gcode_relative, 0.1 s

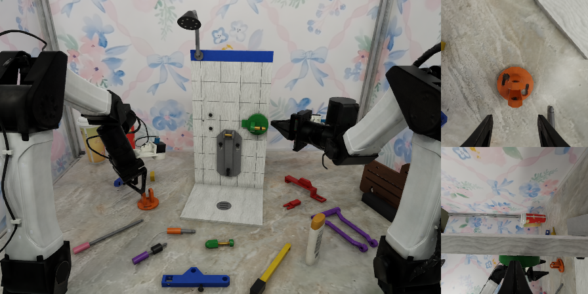R 421 -159 235, 69 73 1, 3 -2 -100, 0. L 358 234 75, 15 -22 -96, -82 -57 1, 49. Camera -317 18 484, 92 -2 -40, -2 -100 1

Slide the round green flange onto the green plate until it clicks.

T1 G91 G1 X0.9 Y3.1 Z-0.3 A-0.2 B0.2 C-0.1 S0.2
T2 G91 G1 X0.0 Y0.0 Z0.0 A0.0 B0.0 C0.0 S49.0
